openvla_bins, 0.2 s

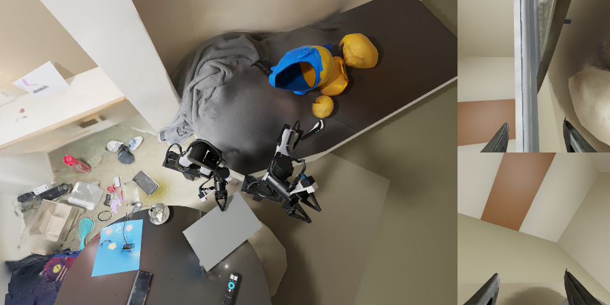R 283 207 794, 67 62 -41, -71 36 -61, 66. L -33 282 1186, 10 98 -19, -8 19 98, 55. Camera 1223, 0 -34 -94

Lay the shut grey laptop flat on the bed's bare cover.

128 128 128 128 128 128 187 122 132 127 129 126 133 153
